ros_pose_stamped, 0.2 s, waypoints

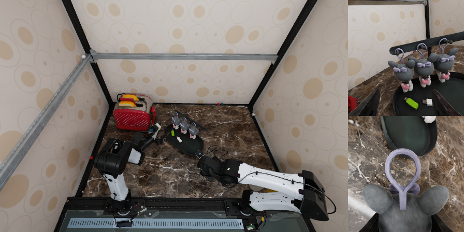R 180 -132 108, 56 2 -83, 58 -73 37, 59. L 385 121 159, 70 -72 1, -70 -69 -18, 73. Camera -139 71 893, 65 -1 -76, 0 -100 2
right_pose: {position: {x: 0.1804, y: -0.1322, z: 0.1084}, orientation: {x: 0.887, y: 0.357, z: 0.275, w: 0.098}}
right_gripper: {position: 0.0586}
left_pose: {position: {x: 0.3847, y: 0.1212, z: 0.1588}, orientation: {x: 0.620, y: -0.331, z: 0.679, w: 0.215}}
left_gripper: {position: 0.0733}

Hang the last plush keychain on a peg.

right_pose: {position: {x: 0.2092, y: -0.1255, z: 0.1356}, orientation: {x: 0.874, y: 0.262, z: 0.396, w: 0.103}}
right_gripper: {position: 0.0482}
left_pose: {position: {x: 0.3867, y: 0.1221, z: 0.1539}, orientation: {x: 0.625, y: -0.329, z: 0.675, w: 0.210}}
left_gripper: {position: 0.0738}
